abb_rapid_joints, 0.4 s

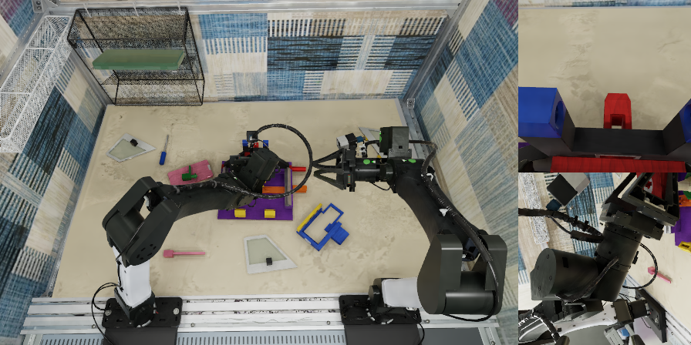R joints -2 80 54 -29 -74 43, 297 -150 238, 18 96 -23, -17 -20 -96, 34. L joints -47 112 69 3 -38 -28, 415 16 115, 85 -1 -52, -2 -100 0, 81. Camera -102 -11 898, 51 1 -86, -1 -100 -2
T_ROB_R: MoveAbsJ [-1.6,79.7,54.2,-28.9,-74.1,43.1], vmax, fine, tool0;
T_ROB_R: g_MoveTo 34.4;
T_ROB_L: MoveAbsJ [-46.9,111.6,68.6,2.8,-38.4,-27.6], vmax, fine, tool0;
T_ROB_L: g_MoveTo 81.4;

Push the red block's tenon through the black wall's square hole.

T_ROB_R: g_MoveTo 35.5;
T_ROB_L: MoveAbsJ [-49.5,109.2,68.2,-1.5,-39.9,-29.1], vmax, fine, tool0;
T_ROB_L: g_MoveTo 81.9;
